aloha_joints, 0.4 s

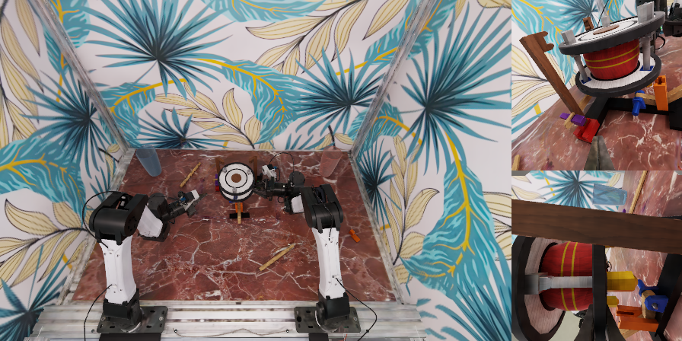R joints 10 140 73 72 -77 86, 449 -60 101, 5 100 2, 14 1 -99, 9. L joints -7 124 39 79 47 28, 419 129 92, 58 -81 -7, -76 -51 -40, 0. Camera -110 -60 911, 63 -2 -78, 0 -100 2
[-0.124, 2.164, 0.687, 1.387, 0.829, 0.483, 0.00, 0.167, 2.450, 1.281, 1.249, -1.352, 1.494, 0.10]

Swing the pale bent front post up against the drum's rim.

[-0.124, 2.164, 0.687, 1.387, 0.829, 0.483, 0.00, 0.162, 2.446, 1.289, 1.304, -1.354, 1.494, 0.00]
